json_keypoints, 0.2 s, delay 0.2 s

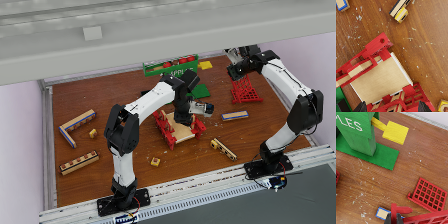R 341 -238 262, 65 12 -75, 31 -94 12, 6. L 193 -6 193, 11 -34 -94, -89 38 -24, 52. Camera -598 311 1164, 65 -19 -74, -27 -96 1
{"right": {"points": [262.9, -251.9, 351.8, 336.9, -225.5, 260.2, 344.8, -249.5, 263.3]}, "left": {"points": [180.5, 34.2, 304.8, 161.2, 7.4, 184.0, 225.1, -20.1, 201.1]}}

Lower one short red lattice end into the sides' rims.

{"right": {"points": [256.6, -228.0, 389.2, 345.9, -184.6, 321.0, 351.0, -203.8, 318.5]}, "left": {"points": [184.4, 62.1, 321.6, 157.5, 6.2, 212.7, 228.5, -3.7, 224.5]}}
